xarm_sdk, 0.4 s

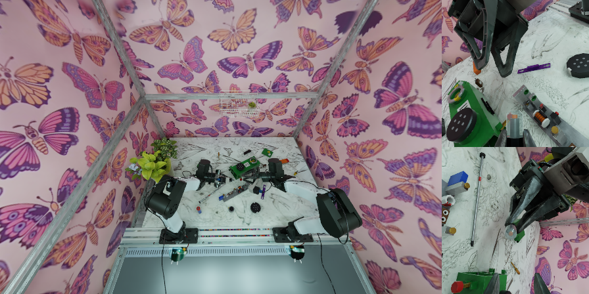R 270 -62 155, 16 93 -34, 34 27 90, 31. L 269 21 130, 0 -97 -26, -87 13 -48, 14. Camera -114 77 889, 65 0 -76, -1 -100 0
right.set_servo_cartesian([270.2, -62.2, 155.4, 110.6, -15.7, 164.2])
right.set_gripper_position(289)
left.set_servo_cartesian([269.1, 21.3, 130.0, -118.4, -56.7, -155.5])
left.set_gripper_position(133)

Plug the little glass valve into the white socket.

right.set_servo_cartesian([262.7, -59.3, 153.4, 111.2, -17.4, 166.3])
right.set_gripper_position(282)
left.set_servo_cartesian([269.3, 21.2, 130.3, -118.3, -56.6, -155.6])
left.set_gripper_position(83)
